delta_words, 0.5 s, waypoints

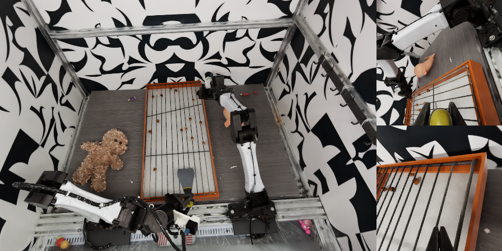R 47 899 836, -60 56 57, 79 50 34, 0. L -1 785 208, 78 32 54, 1 85 -52, 20. Camera 980, -1 83 56, 100 1 0

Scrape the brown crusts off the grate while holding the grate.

R right 5 down 23 near 6 tipnear 4 cw 1 tipright 1 open 1 L right 7 down 26 near 82 tipaway 1 ccw 2 close 20
